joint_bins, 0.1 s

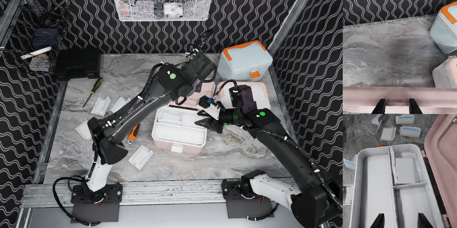R joints 21 65 51 -36 -38 -36, 238 -105 203, 25 76 -59, 95 -32 -1, 38. L joints -55 120 136 -68 -30 -33, 363 -60 295, 71 -13 -69, -19 -98 -1, 31. Camera -99 17 897, 46 -2 -89, -3 -100 1

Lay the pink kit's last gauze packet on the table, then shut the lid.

137 132 119 152 129 141 103 128 128 128 128 128 128 72
